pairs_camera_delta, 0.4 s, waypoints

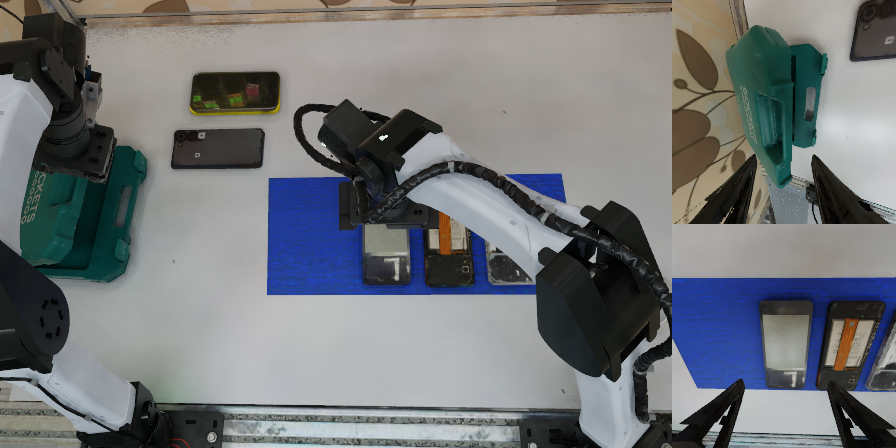R 75 -8 820, 6 28 96, 100 -1 -6, 88. L -365 -75 777, -30 33 90, 95 19 24, 59. Camera 847, -6 -37 -93

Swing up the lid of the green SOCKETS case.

R: grip=+1 | L: position x=-13 y=+9 z=+47 rotation rx=+2.4 ry=-16.5 rz=+5.6 grip=+5
